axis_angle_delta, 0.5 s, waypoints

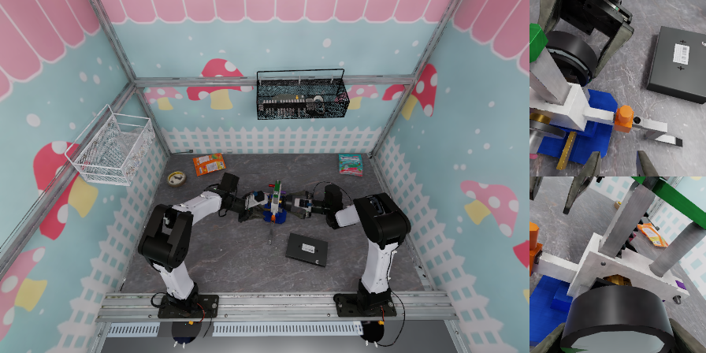R 375 -71 73, 30 93 -22, 85 -16 51, 73. L 311 54 100, 0 -83 -56, -100 -1 2, 28. Camera -125 46 876, 63 -1 -78, -1 -100 0

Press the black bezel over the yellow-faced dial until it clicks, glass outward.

right position: 0.0 0.0 -0.3; rotation: -0.74 0.62 -0.26 0.4; gripper: 6.0
left position: 0.0 0.0 0.0; rotation: -0.17 0.42 0.89 0.5; gripper: 2.8
